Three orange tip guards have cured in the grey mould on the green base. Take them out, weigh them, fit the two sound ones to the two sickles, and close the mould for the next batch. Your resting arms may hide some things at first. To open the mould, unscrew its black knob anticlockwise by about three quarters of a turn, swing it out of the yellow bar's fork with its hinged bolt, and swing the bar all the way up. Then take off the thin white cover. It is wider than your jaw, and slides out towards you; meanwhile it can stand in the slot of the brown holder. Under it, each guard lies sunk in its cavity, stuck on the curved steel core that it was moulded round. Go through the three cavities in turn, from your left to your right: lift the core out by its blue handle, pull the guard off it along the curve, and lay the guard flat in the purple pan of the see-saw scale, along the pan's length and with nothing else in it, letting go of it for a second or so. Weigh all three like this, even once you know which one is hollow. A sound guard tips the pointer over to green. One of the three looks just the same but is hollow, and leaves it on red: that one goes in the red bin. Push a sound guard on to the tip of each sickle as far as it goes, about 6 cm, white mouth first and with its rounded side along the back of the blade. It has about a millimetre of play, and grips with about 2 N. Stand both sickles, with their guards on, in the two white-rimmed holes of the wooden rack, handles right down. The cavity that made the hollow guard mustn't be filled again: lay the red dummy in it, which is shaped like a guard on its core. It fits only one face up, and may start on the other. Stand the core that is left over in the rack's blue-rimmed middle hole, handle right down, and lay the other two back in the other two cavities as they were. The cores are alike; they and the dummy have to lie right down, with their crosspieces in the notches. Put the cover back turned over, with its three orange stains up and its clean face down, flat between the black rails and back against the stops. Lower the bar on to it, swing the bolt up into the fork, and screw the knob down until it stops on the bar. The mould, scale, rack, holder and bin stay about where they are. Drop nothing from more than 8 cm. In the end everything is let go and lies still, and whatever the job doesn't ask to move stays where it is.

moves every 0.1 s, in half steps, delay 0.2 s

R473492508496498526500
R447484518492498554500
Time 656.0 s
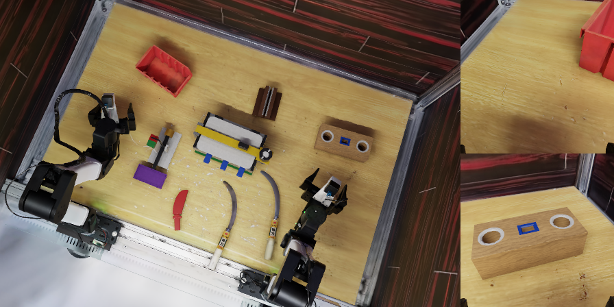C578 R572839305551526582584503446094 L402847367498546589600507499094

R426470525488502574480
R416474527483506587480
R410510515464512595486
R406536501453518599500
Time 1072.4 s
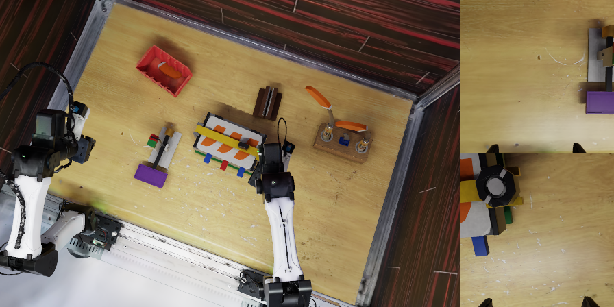C578 R522817298505597522591505458061 L394802327514591539594500465049

R502496505508482490500
R500508509504490494500
R499508507503494497500
R499506507
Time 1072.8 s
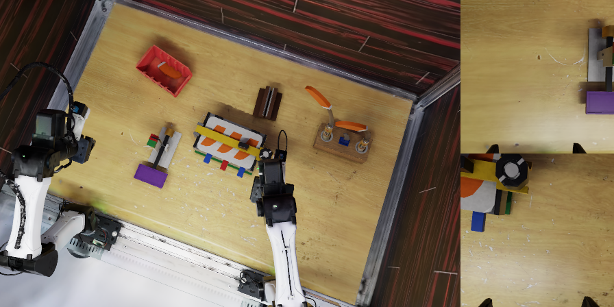C578 R522812294507595531597500478061 L394802327514591539594500465049

R498504505
R498500505
hold
hold
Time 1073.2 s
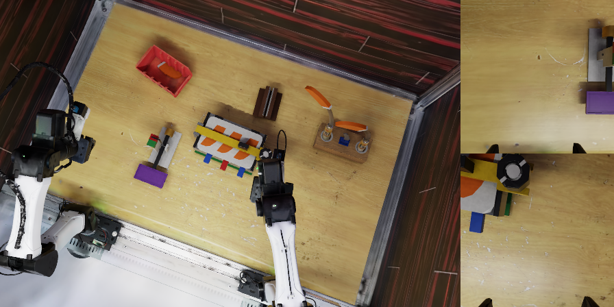C578 R522813295507595532598499480061 L394802327514591539594500465049

hold
hold
hold
hold
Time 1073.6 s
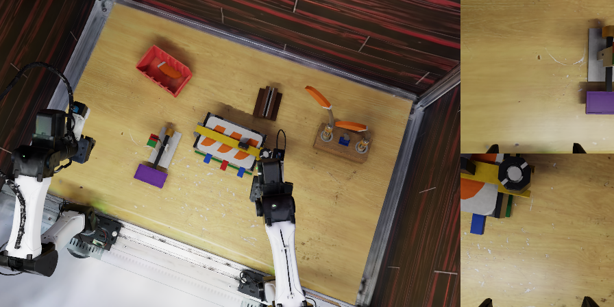C578 R522813295507594532598499480061 L394802327514591539594500465049

hold
hold
hold
hold
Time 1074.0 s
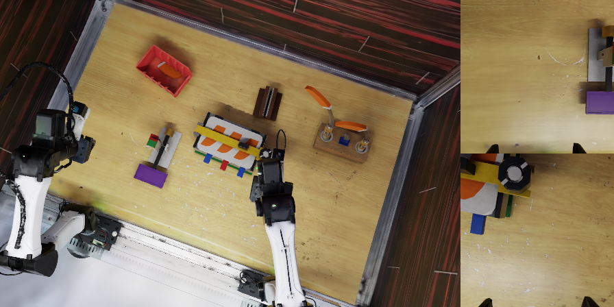C578 R522813295507594532598499480061 L394802327514591539594500465049

hold
hold
hold
hold
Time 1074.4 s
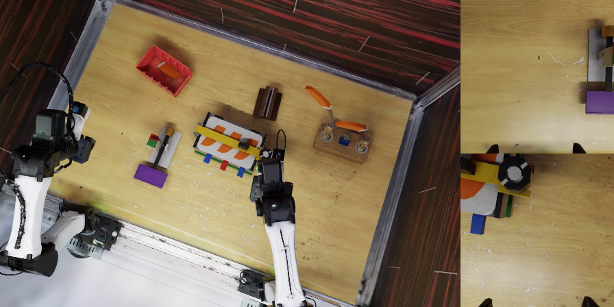C578 R522813295507594532598499480061 L394802327514591539594500465049

hold
hold
hold
hold
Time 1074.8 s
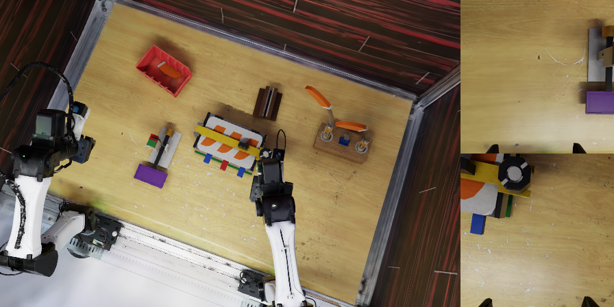C578 R522813295507594532598499480061 L394802327514591539594500465049

done
